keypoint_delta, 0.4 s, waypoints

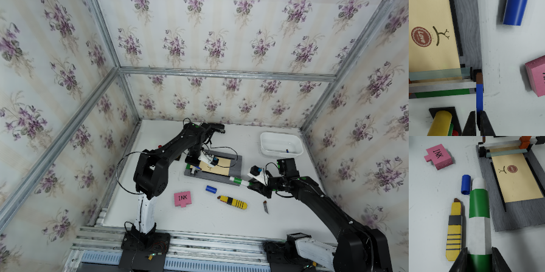R 223 754 352, -70 65 28, 37 0 93, 24. L -40 766 468, -4 100 -1, -27 -3 -96, 6. Camera 889, 1 76 65, 100 -1 0

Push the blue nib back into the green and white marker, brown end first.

R500500500504500510497500491 L527495483573491482573490472
